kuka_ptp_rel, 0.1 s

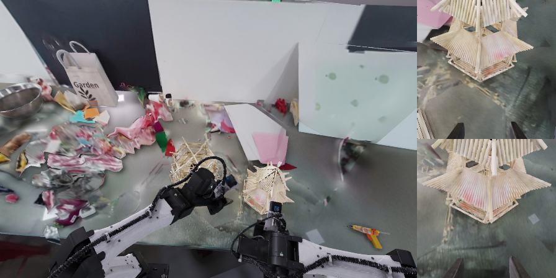R joints 77 62 48 -78 49 89, 154 -173 160, 73 -20 -66, -21 -97 7, 42. L joints -45 77 52 -14 18 12, 237 -33 175, 30 -74 -60, -92 -39 2, 40. Camera -51 44 849, 64 0 -77, 3 -100 2

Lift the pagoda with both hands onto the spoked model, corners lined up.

R: PTP_REL {A1 0.06, A2 -0.79, A3 -1.27, A4 1.43, A5 0.96, A6 -0.56}
R: GRIP(41.6)
L: PTP_REL {A1 0.46, A2 1.29, A3 -0.07, A4 1.64, A5 0.77, A6 0.36}
L: GRIP(41.2)
